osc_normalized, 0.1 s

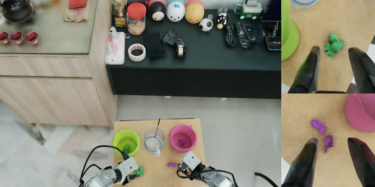R 272 -137 243, 49 45 -75, 67 -74 -1, 35. L 261 73 243, 28 -57 -77, -90 -44 0, 36. Camera 59 32 1295, 46 -1 -89, -5 -100 -2

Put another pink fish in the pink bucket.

[0.000, 0.001, -0.005, 0.004, -0.008, 0.008, -0.02, 0.000, 0.000, -0.006, -0.002, -0.007, -0.005, -0.02]
